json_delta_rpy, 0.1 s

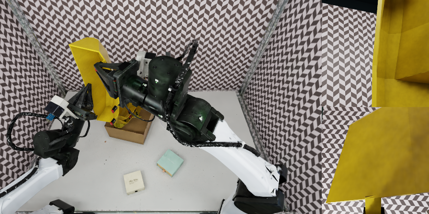R 228 83 596, 54 83 10, 5 8 -100, 13. L 294 167 474, 64 -39 66, -44 -89 -9, 3. Camera -117 -60 870, 64 1 -77, 0 -100 0

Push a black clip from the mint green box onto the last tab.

{"right": {"position": {"x": 0.0, "y": -0.6, "z": 0.3}, "grip": 0.00}, "left": {"position": {"x": -0.1, "y": -0.4, "z": 0.1}, "grip": 0.00}}
